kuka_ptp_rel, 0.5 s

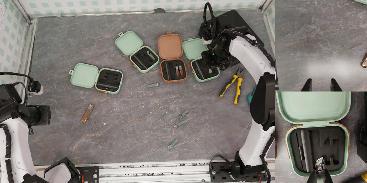R joints 8 115 92 -58 0 -5, 413 -247 65, 14 1 -99, 22 -98 2, 11. L joints 29 67 47 -54 9 29, 215 394 102, 33 0 -94, -1 -100 0, 28. Camera -20 47 880, 37 1 -93, -3 -100 -2

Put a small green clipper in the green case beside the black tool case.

R: PTP_REL {A1 -1.27, A2 1.59, A3 -0.64, A4 2.92, A5 -0.51, A6 -3.03}
R: GRIP(0.0)
L: GRIP(27.7)
